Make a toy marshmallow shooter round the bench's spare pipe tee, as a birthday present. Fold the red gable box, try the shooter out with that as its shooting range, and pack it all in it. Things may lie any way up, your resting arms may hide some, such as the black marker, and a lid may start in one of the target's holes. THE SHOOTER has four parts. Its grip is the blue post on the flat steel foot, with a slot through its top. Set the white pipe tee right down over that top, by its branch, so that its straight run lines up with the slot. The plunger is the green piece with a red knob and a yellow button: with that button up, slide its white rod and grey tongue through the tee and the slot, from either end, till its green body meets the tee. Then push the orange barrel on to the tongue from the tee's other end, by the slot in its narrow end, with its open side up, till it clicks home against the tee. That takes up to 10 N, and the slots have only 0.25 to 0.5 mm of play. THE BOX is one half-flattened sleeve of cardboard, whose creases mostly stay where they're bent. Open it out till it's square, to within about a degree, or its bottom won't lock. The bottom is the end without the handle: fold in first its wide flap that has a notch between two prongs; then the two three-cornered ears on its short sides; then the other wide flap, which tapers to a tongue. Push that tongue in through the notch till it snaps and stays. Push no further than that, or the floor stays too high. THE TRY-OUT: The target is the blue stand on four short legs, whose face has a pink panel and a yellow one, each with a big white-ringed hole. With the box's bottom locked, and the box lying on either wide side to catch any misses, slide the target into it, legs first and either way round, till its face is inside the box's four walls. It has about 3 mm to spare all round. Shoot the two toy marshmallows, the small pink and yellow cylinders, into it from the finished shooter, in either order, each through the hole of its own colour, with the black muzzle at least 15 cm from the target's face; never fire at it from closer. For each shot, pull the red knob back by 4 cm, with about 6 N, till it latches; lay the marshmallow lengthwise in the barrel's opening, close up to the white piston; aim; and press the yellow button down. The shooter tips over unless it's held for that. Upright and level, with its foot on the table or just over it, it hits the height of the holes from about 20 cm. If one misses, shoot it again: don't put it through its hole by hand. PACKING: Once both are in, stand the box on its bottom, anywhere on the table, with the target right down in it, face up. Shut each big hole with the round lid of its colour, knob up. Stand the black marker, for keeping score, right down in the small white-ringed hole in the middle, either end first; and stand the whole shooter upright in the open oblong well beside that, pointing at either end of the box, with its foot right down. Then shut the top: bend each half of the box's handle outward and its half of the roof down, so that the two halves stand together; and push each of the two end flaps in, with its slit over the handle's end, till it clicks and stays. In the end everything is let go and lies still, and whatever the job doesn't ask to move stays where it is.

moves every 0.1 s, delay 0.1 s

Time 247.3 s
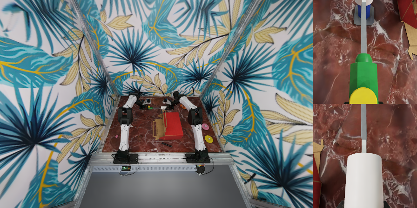C551 R528704396430571497501505600033 L481702396571571500501499400026

hold
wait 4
L502500500
L505500500
L507500500
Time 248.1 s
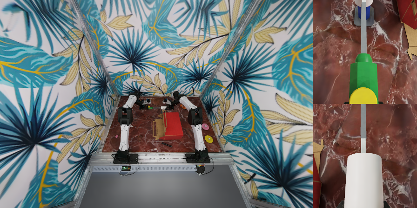C551 R528704396430571497501505600033 L482702396571571500501499400026

L509500501
L509500502
L508500503
L510500503
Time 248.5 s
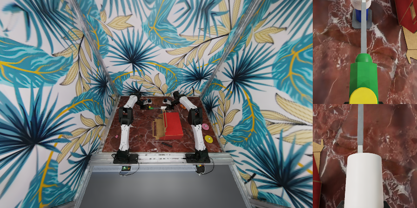C551 R528704396430571497501505600033 L483702395570571499501498400026

L512500503
L510499501
L506500501
L502500501
